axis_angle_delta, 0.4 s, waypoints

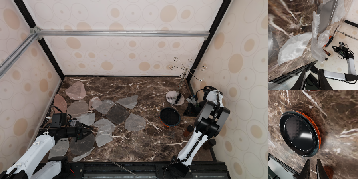R 325 -428 79, 4 50 -87, -9 -86 -50, 10. L 198 181 112, 31 -77 -56, 55 -34 77, 25. Camera -114 -64 893, 63 -2 -78, 0 -100 2

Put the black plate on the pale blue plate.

right position: 0.0 0.0 0.3; rotation: -0.54 -0.84 0.00 0.6; gripper: 0.9
left position: 0.0 0.0 0.8; rotation: 0.37 0.86 0.36 0.1; gripper: 2.6
